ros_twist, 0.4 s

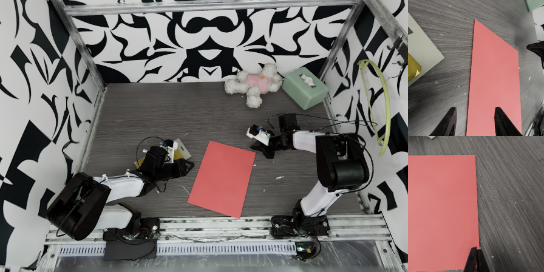R 313 -170 52, 26 68 -69, 94 -34 2, 0. L 229 102 59, 45 -68 -58, -18 -71 68, 39. Camera -195 20 944, 54 2 -84, -1 -100 -3

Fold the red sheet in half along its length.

right_twist: {linear: {x: 0.000, y: 0.001, z: -0.001}, angular: {x: 0.00, y: 0.00, z: 0.01}}
right_gripper: {position: 0.000}
left_twist: {linear: {x: -0.002, y: -0.002, z: -0.002}, angular: {x: -0.01, y: 0.01, z: 0.00}}
left_gripper: {position: 0.039}
